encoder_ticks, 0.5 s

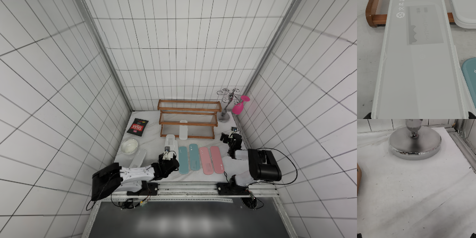R joints -6 88 22 41 4 3, 381 -360 90, 89 -17 -41, -20 -98 -1, 93. L joints -66 67 19 -6 -48 -44, 213 137 80, 85 -6 -53, -7 -100 -1, 72. Camera -127 61 889, 65 0 -76, 0 -100 0
1975,3049,2301,2517,2089,2081,93,1296,2807,2267,1985,1497,1542,72

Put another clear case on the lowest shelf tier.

1975,3049,2301,2517,2089,2081,93,1453,2914,2289,2184,1598,1704,50
